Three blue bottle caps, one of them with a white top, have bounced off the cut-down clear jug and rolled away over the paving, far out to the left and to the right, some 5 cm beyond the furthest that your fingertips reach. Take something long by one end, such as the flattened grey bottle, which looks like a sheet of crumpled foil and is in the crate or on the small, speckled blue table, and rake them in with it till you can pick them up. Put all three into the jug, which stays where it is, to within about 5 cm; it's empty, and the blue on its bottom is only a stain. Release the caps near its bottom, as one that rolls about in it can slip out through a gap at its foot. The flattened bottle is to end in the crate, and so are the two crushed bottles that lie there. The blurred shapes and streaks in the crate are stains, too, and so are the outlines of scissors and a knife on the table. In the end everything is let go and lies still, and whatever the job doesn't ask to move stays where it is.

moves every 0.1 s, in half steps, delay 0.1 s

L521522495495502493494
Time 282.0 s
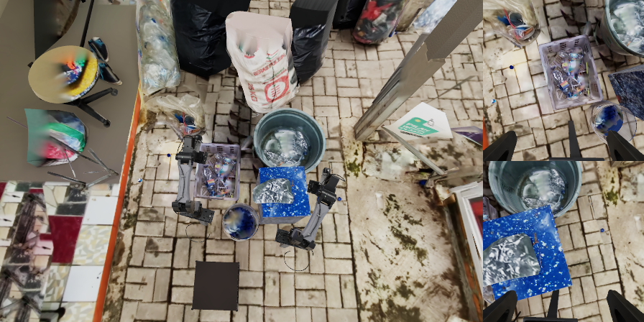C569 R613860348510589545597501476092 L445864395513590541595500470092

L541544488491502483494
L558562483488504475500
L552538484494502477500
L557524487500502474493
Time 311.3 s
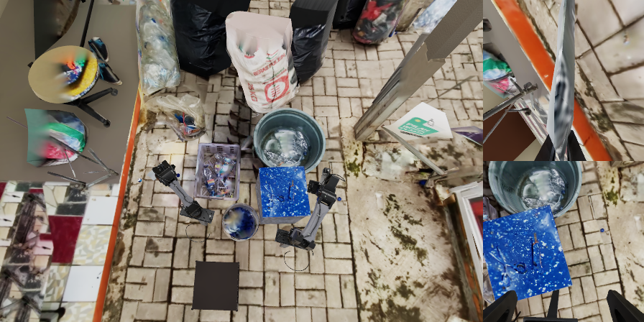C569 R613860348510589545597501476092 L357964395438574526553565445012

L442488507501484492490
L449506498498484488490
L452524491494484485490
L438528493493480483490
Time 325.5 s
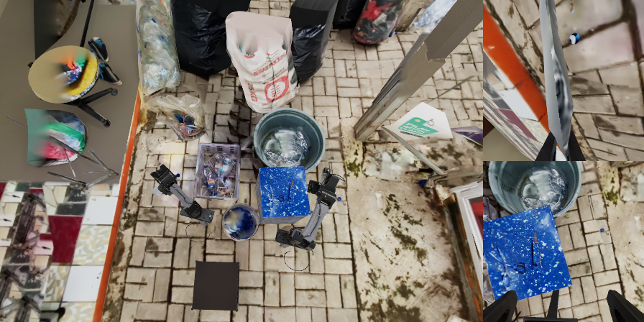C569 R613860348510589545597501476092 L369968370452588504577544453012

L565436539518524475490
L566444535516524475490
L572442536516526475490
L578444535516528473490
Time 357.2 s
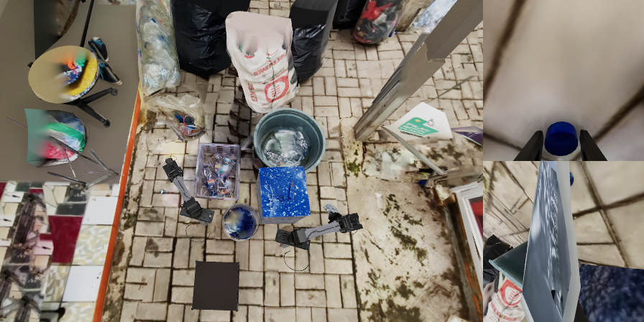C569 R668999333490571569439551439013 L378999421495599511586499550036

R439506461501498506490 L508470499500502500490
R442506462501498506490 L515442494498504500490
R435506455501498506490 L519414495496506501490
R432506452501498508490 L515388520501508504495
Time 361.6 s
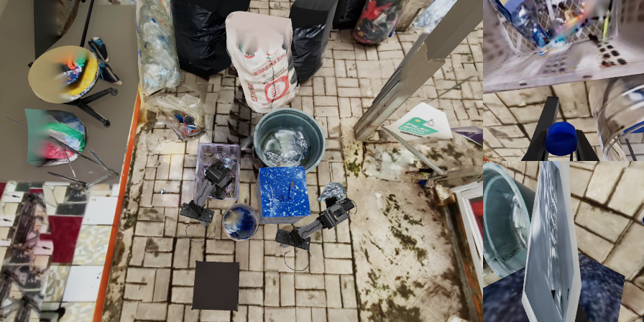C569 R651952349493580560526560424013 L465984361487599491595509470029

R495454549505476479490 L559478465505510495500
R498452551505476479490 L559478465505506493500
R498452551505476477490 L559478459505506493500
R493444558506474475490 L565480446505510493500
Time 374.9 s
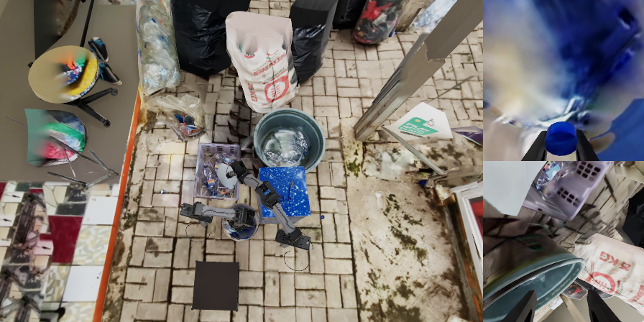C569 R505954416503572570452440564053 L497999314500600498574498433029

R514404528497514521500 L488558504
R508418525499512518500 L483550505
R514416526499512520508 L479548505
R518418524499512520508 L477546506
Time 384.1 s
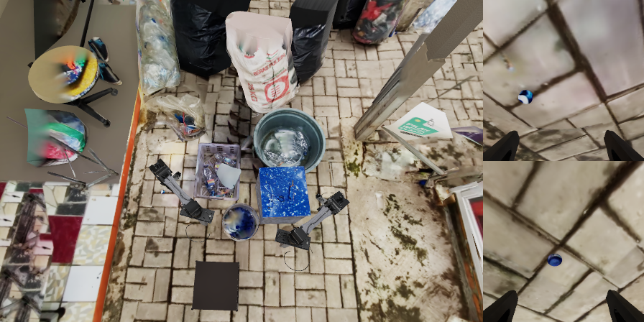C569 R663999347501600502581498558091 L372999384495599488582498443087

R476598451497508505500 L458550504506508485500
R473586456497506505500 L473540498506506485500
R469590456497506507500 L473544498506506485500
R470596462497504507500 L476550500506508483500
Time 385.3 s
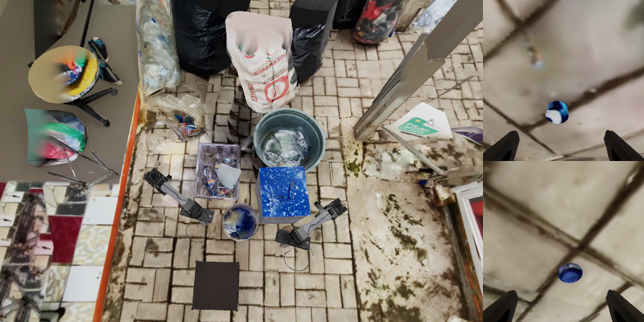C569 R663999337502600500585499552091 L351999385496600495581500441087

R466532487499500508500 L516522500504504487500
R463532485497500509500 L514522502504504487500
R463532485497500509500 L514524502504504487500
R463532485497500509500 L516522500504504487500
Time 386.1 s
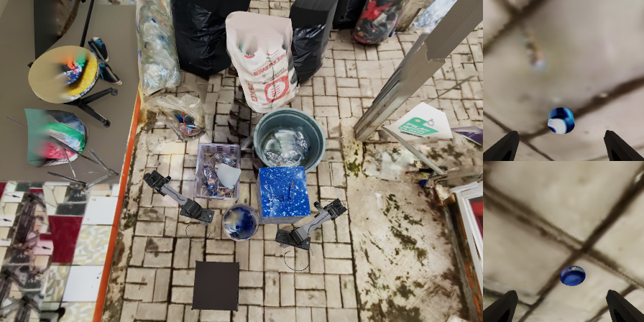C569 R662999336501600499585500552091 L349999385497600496580500440087

R483512496 L521508503504502489500
R488508498 L520508501504502489500
R488508498 L520508501504502489500
R486508498 L520508501504502489500
R488508498 L520508501504502489500
R488508498 L520508501504502489500
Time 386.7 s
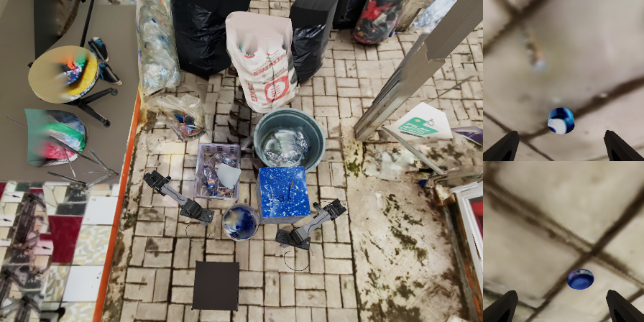C569 R661999335500600498585501552091 L349999385497600496580500441087

R486508498 L518508501502502490500
R486508498 L514504500501502492500
R486508498 L508500501
R488508498 L504498501
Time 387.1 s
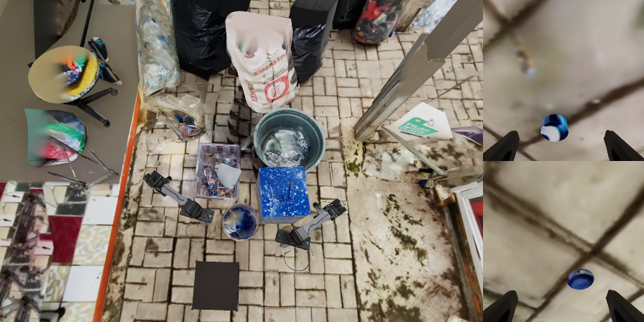C569 R661999335500600498585501552091 L352999385501600497580497440087

R488508498
R488508498
R488508498
R488508498
R488508498
R490506500
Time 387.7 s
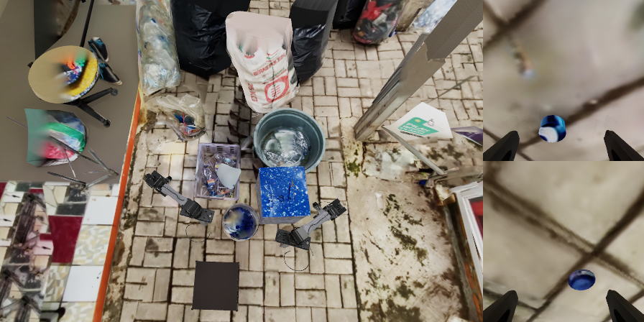C569 R660999335500600498585501552091 L352999385502600497580497440087

R494504501
R496502503
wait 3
L495500497
L491500491
L490502489
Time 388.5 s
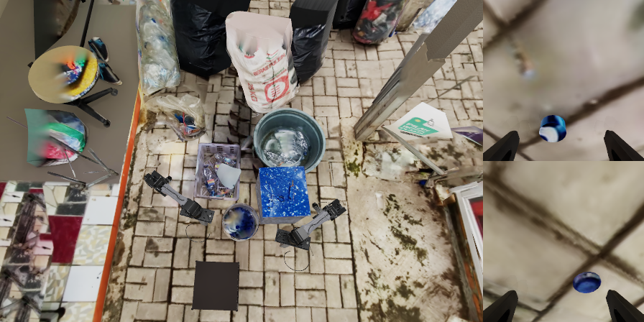C569 R659999334499600498585502552091 L352999385502600497580497440087

L490502485
L491504483
L494506485
L493508483
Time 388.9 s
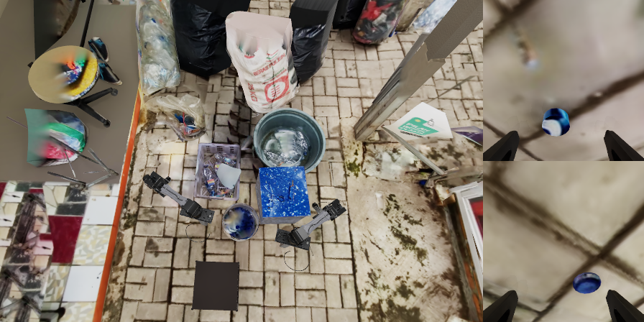C569 R659999334499600498585502552091 L350999384502600498580497440087

L493508483
L497510482
L502514486
L502518490
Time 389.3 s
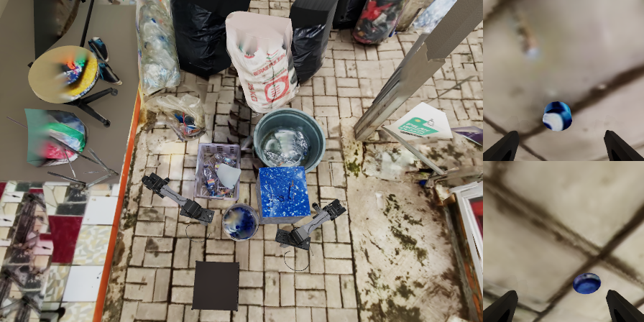C569 R659999334499600499585502552091 L348999382502600498580497440087

L505518493
L505520493
L505520493
L505518493
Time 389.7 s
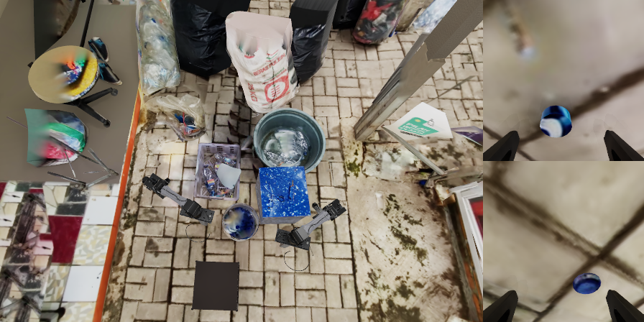C569 R659999334499600499585502552091 L348999382502600498580497439087

L505518493
L505520493
L503520493
L505520493
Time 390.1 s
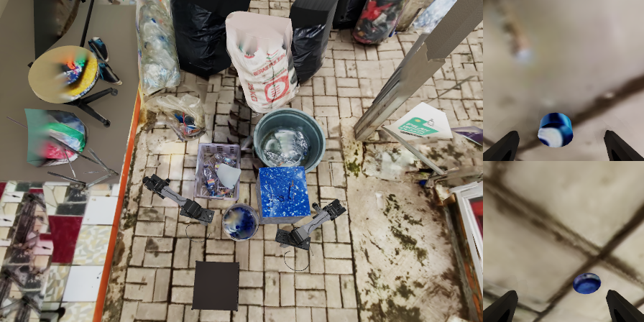C569 R659999334499600499585502552091 L348999382502600498580497439087

L509526491
L510530488
L500500500
hold
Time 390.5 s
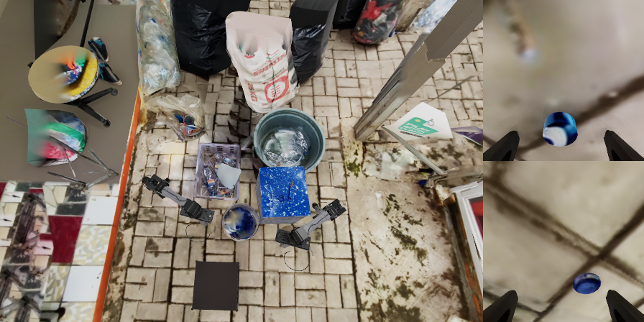C569 R659999334499600499585502552091 L347999382503600497579496439087

hold
hold
L500488500
L500474500
L504462501
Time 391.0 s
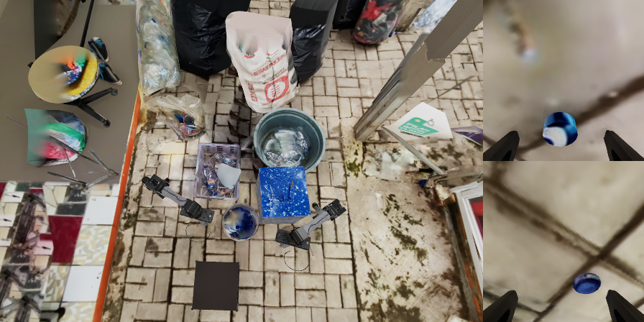C569 R659999334499600499585502552091 L348999382503600497579496439087

L503450508
L497442523
L488436540505500509500
L471440547508498513500
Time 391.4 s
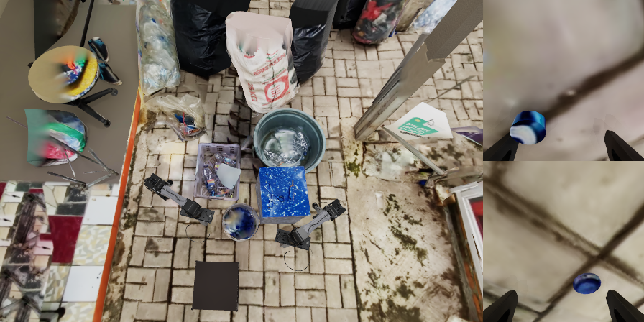C569 R659999334499600499585502552091 L355999377509599493579489440087

L461448550510500515500
L462458544510498515500
L467464535508498511500
L469466533508498511500
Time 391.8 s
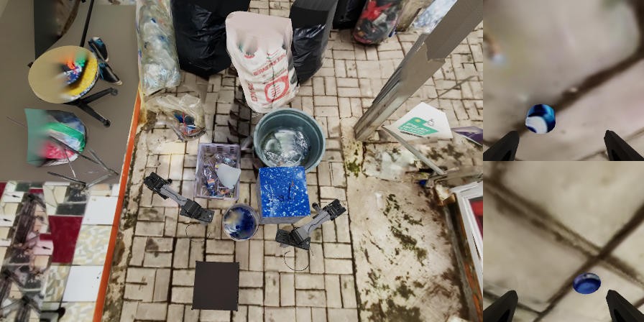C569 R659999334499600499585502552091 L354999379507600494579491440087

L467464535508498511500
L467464535508498511500
L469464535507498509500
L469464535507500509500
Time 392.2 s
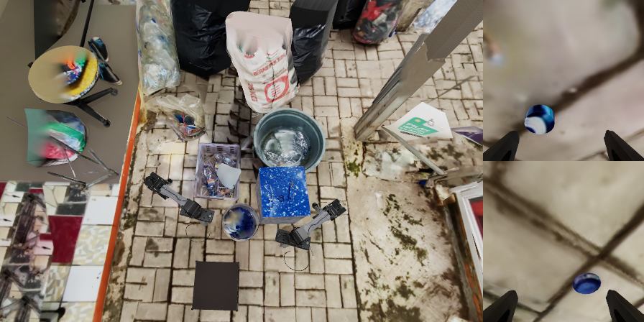C569 R659999334499600499585502552091 L354999379507600494579491440087

L469464535507500509500
L467464535505500509500
L467464533505500509500
L467464533505500509500
L467464535505500509500
L469464533505500509500
L469464533505500509500
L467464533505500509500
L467464533505500509500
L467464533505500509500
L469464533505500509500
L467464533505500509500
L469466533505500509500
L472470529505498509500
L474470528505498509500
L474472528505500507500
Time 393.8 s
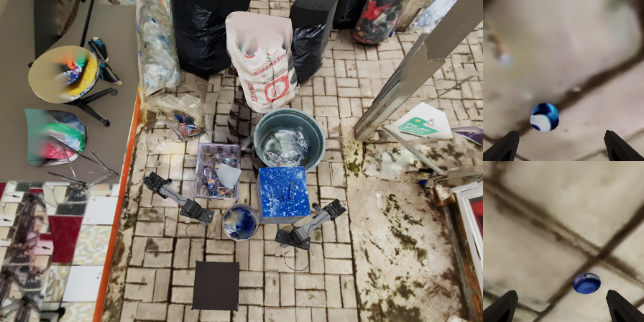C569 R659999335499600499585502552091 L353999380506600495579492440087

L480476527505500507500
L484482525505500507500
L485484524505500507500
L489488524505500507500
L493492521503498508500
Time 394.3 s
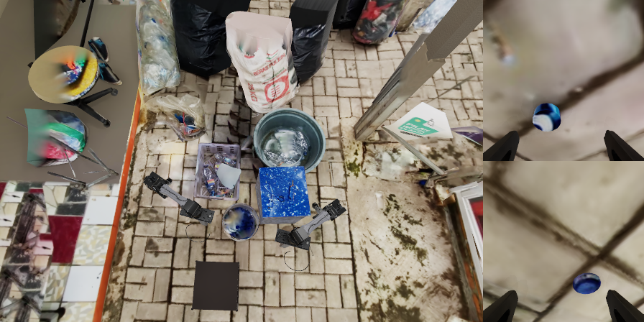C569 R659999335499600499585502552091 L353999380505600495579493440087

L497494519503498508500
L496500517503498508500
L494504515503498506500
L492504513503498506500
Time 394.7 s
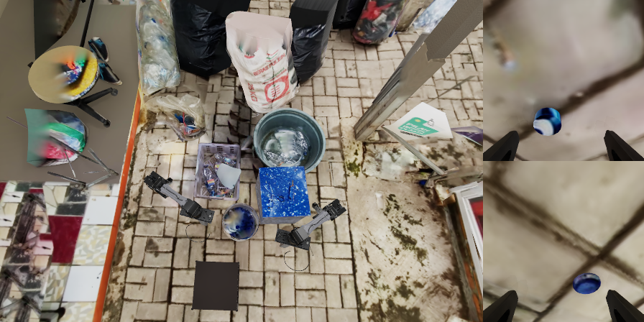C569 R659999335499600499585502552091 L354999381504600496580494440087

L494510511
L494516513
L494520511
L501528506
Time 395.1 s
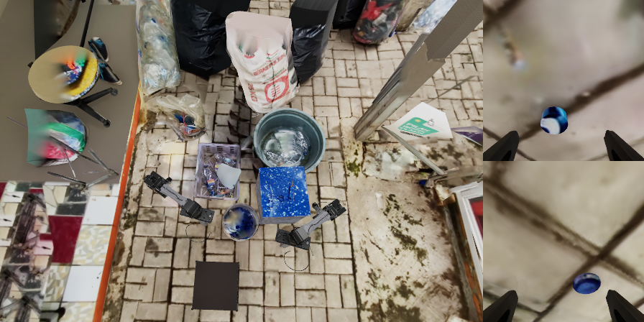C569 R659999335499600499585502552091 L353999382503600497580496440087

L512536498
L517536493
L517534493
L514532496
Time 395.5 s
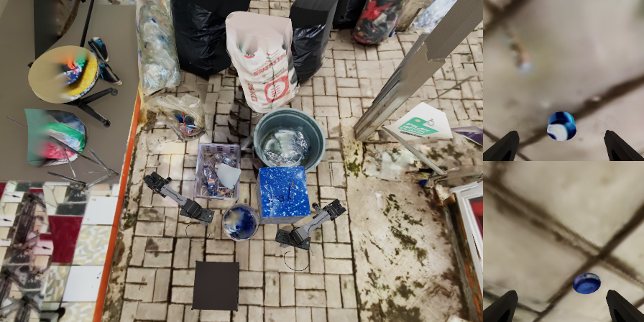C569 R659999335499600499585502552091 L351999383502600498580498440087

L510530499
L512532498
L515534494
L519534493
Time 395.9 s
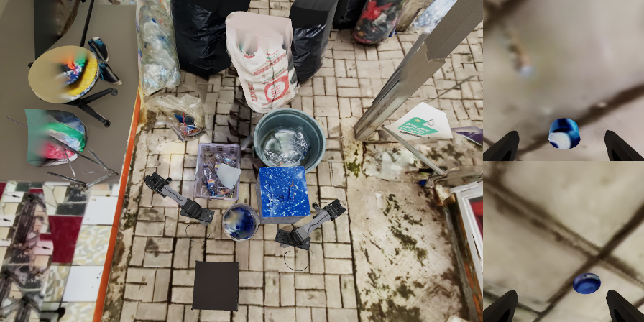C569 R659999335499600499585502552091 L350999384501600499580499440087

L521534491
L521536491
L523538489495500497500
L500500500500500500500
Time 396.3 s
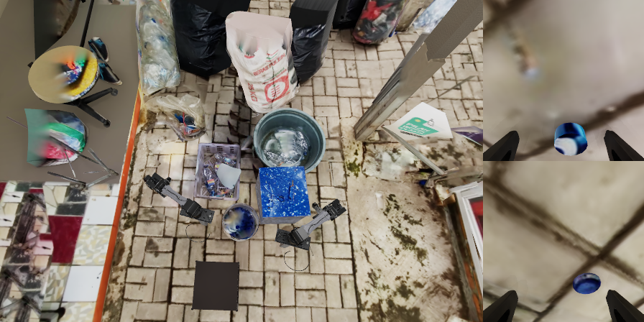C569 R659999335499600499585502552091 L349999385500600499580499440087

L500500500
L505500503
L504500501
R506500499
R512500500
R514502500
R511504494
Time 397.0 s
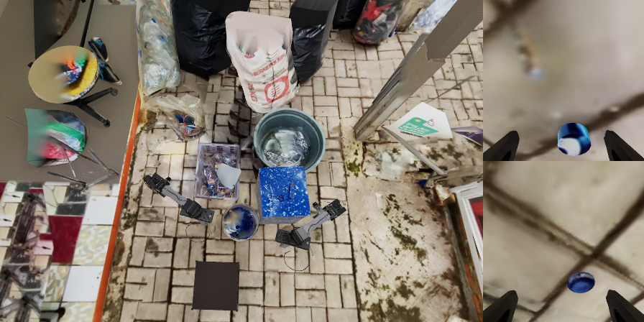C569 R661999335500600499585501552091 L349999385500600499580500440087

R502508486495498505500
R495510479493498507500
R495510479493498507500
R497512478493498507500
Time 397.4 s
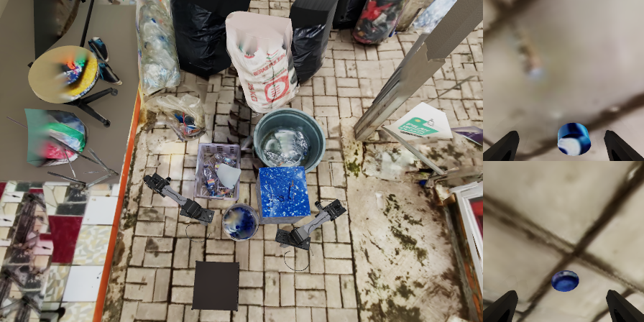C569 R665999337502600501586498552091 L349999385500600499580500440087

R497510478493498505500
R493514479495498505500
R487518478493496507500
R487520480493496507500
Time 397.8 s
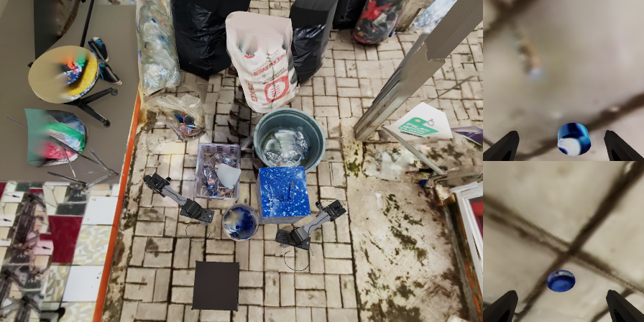C569 R666999337502600501586498551091 L349999385500600499580500440087

R487520480493496507500
R487520480495498505500
R487518480495498505500
R487520480495498505500
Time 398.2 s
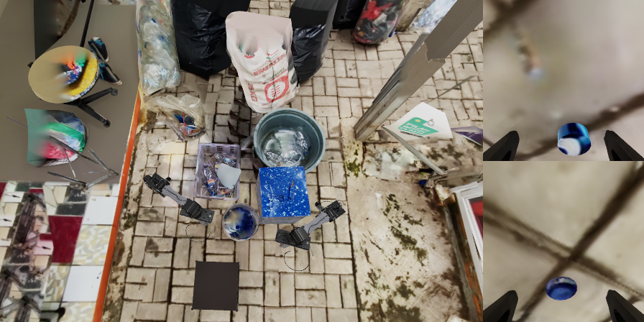C569 R666999337502600500586498551091 L349999385500600499580500440087

R489522481495498505500
R491520483495498505500
R489520483495498505500
R487520482495498505500
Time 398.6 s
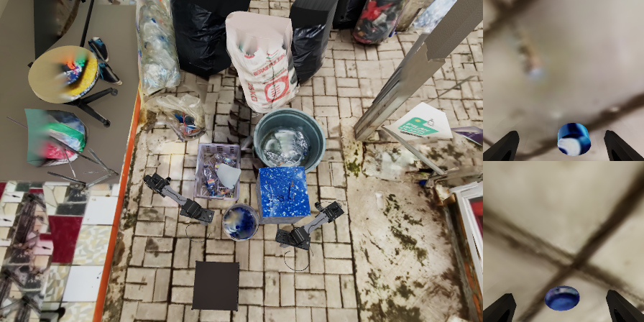C569 R666999337502600500586498551091 L349999385500600499580500440087

R487518482495498505500
R500500500500500500500
hold
hold
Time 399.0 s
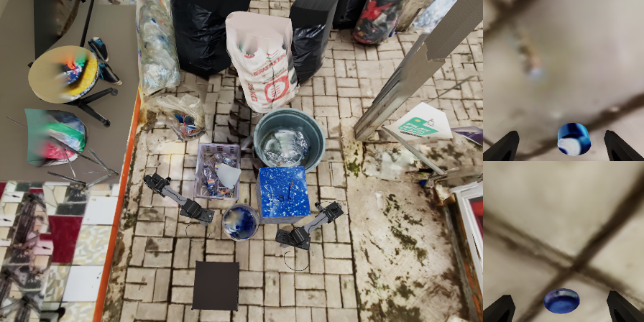C569 R666999337501600500586500551091 L349999385500600499580500440087

hold
R500484498
R500468498
R499456490
R513444492500500500500
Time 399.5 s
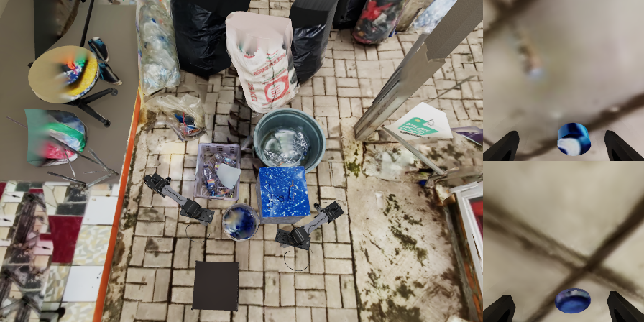C569 R662999335499600498586502551091 L349999385500600499580500440087

R540432498503500493500
R557428500504498489500
R555440504504498489500
R548458509504496489500
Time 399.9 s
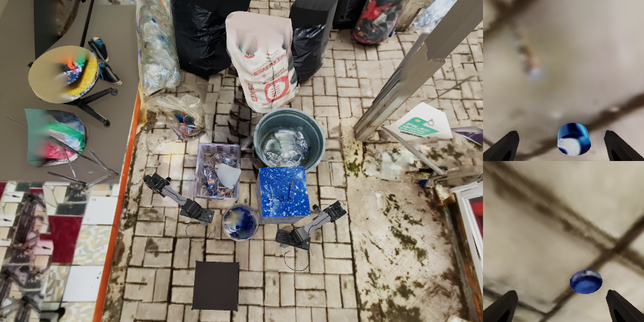C569 R660999330496600497587505550091 L349999385500600499580500440087

R538470512503496491500
R532474511501496494500
R532472511501496494500
R534472511501496494500
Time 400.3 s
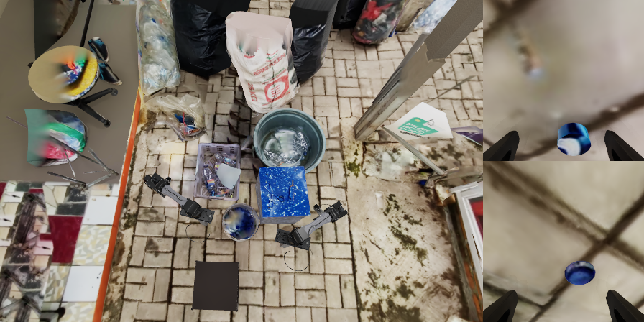C569 R661999330497600498587504550091 L349999385500600499580500440087

R534472511501496494500
R534472511501496494500
R534472511501496494500
R534472511501496494500
R530474512501496494500
R523480507
R508490501
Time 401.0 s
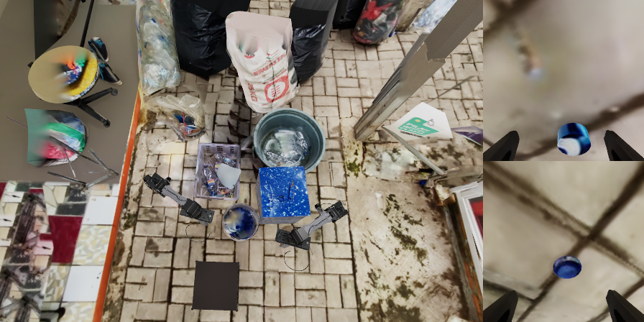C569 R665999332500600499586501552091 L349999385500600499580500440087

R497500494
R493502493
R495502493
R495502493
R495502493
R495502493
R495502493
R495502493
R495502493
R495502495
R495502495
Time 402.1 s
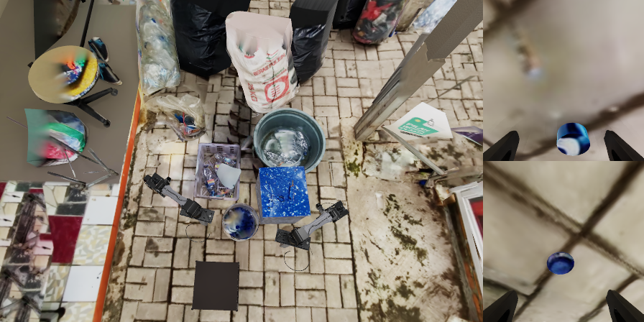C569 R666999332501600500585500552091 L349999385500600499580500440087

R493502497
R493502497
R490502500
R484502502
R483504505
R483502509
R488502514
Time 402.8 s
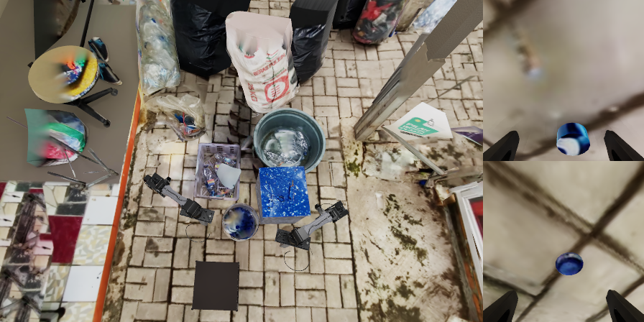C569 R663999331499600498585502552091 L349999385500600499580499440087

R490502516500502498500
R491504522
R491506522
R495512519
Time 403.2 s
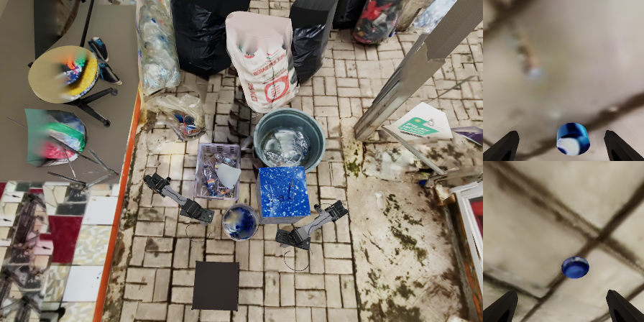C569 R661999331498600498585503553091 L349999385500600499580499440087

R496518515
R496520513
R496526511
R486534504
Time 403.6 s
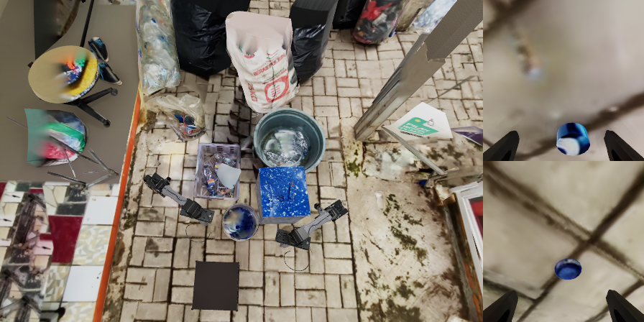C569 R663999333500600499585501552091 L349999385500600499580499440087

R478538499
R467546493497502507500
R458552488495502507500
R458550488495502509500
